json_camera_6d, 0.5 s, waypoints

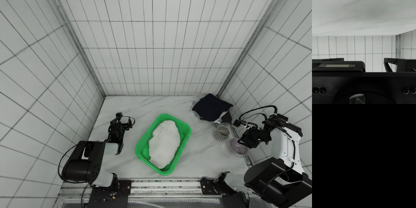R 513 208 659, -6 41 91, -76 57 -31, 55. L -243 108 816, -9 -58 81, -100 5 -7, 92. Camera 800, 0 -65 -76
{"right": {"position": [0.513, 0.208, 0.659], "rotation": [0.649, 0.708, -0.280, -0.759, 0.572, -0.312], "gripper": 0.055}, "left": {"position": [-0.243, 0.108, 0.816], "rotation": [0.002, 0.812, 0.584, -0.996, 0.054, -0.071], "gripper": 0.092}}

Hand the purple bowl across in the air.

{"right": {"position": [0.515, 0.302, 0.705], "rotation": [0.654, 0.704, -0.275, -0.754, 0.579, -0.311], "gripper": 0.054}, "left": {"position": [-0.243, 0.108, 0.816], "rotation": [0.002, 0.811, 0.585, -0.996, 0.054, -0.071], "gripper": 0.092}}
